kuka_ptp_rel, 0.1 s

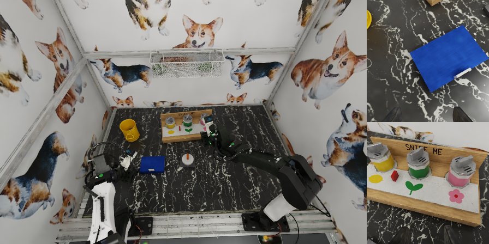R joints 39 92 58 3 14 7, 403 -62 158, 80 30 -52, 35 -94 1, 36. L joints 20 51 33 -42 31 43, 232 306 112, 59 -30 -75, -48 -87 -3, 56. Camera -119 58 878, 64 -1 -77, -3 -100 -1

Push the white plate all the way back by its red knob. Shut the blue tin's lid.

R: PTP_REL {A1 0.10, A2 0.00, A3 -0.06, A4 0.01, A5 0.09, A6 0.07}
R: GRIP(36.4)
L: PTP_REL {A1 0.04, A2 -0.33, A3 -0.28, A4 0.31, A5 -0.01, A6 0.03}
L: GRIP(56.4)
